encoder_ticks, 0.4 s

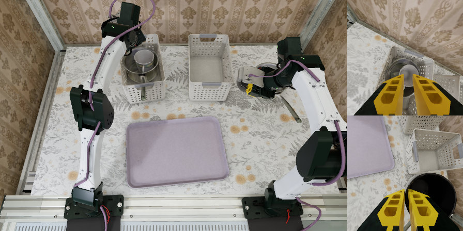R joints -3 92 87 -65 -27 -81, 352 -229 211, 29 45 -84, 96 -14 26, 6. L joints -18 134 140 -56 -14 -40, 583 194 209, 66 8 -75, 41 -87 27, 17. Camera -161 28 956, 48 0 -88, 0 -100 0
2009,3093,3033,1306,1744,1130,6,1844,3569,3637,1413,1891,1590,17

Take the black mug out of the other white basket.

1960,3084,2930,1314,1723,1061,0,1844,3569,3637,1413,1891,1590,16
